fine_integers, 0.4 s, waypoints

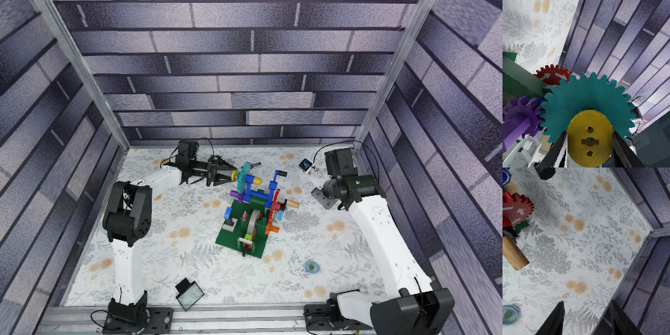R 316 -276 257, 55 -3 -83, 58 -71 41, 46. L 428 24 198, -13 -99 -10, 42 -15 90, 43. Camera -115 -36 903, 63 -1 -78, -2 -100 0
31589,-27619,25657,25831,10530,7602,4617,42807,2408,19777,16728,2665,-4369,4251

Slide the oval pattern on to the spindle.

31617,-27631,25652,25815,10515,7589,4654,42447,1560,19753,16760,2602,-4309,0
